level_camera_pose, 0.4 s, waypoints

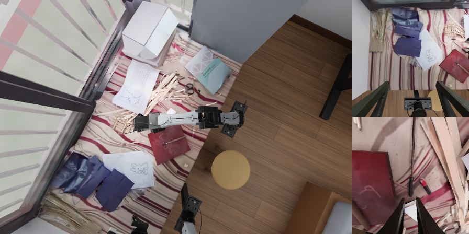R -101 1091 37, -2 100 1, -36 -2 93, 23. L -191 813 -407, -44 87 24, 47 -1 88, 92. Camera 1127, 0 100 7, 100 0 0
R475773259498600501464498593023 L452703148456587524547499588092

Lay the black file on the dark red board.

R475778259500600501466499594024
